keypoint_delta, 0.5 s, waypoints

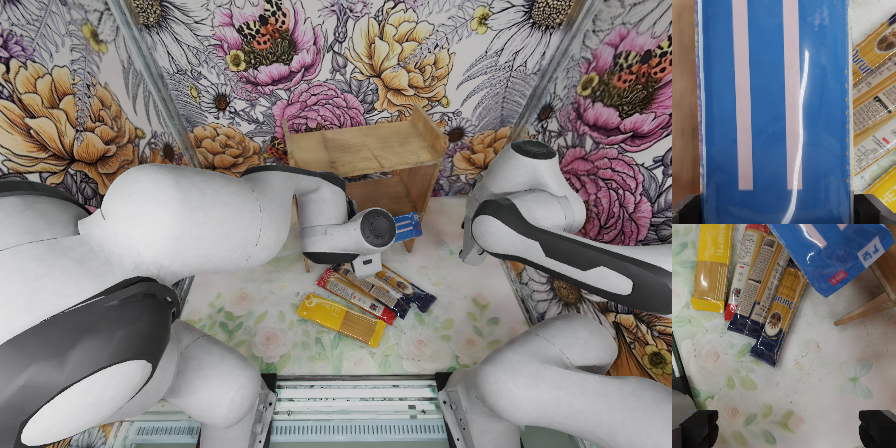R 322 564 430, -4 100 8, 31 -6 95, 78. L 39 622 463, -13 84 52, 24 54 -81, 69. Camera 881, 0 76 65, 100 0 0

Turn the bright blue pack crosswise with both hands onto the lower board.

R567502513490498504529505475 L511512525479465560499497488
